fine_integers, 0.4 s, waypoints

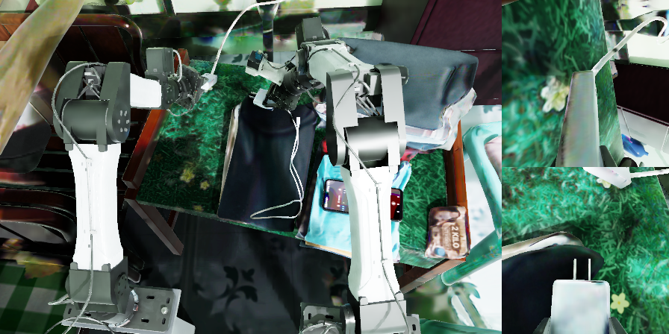R 520 -18 109, 23 57 -79, 96 -28 7, 43. L 600 176 57, 72 -34 -60, 52 -31 80, 23. Camera -67 -70 794, 48 10 -87, 11 -99 -5
51988,-1807,10883,-21284,-16432,-8001,4317,60001,17611,5725,19783,11647,6403,2253

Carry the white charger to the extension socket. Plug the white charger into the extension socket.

51508,-1642,9646,-21310,-16308,-7680,1968,60090,17628,5416,19815,11724,6305,0
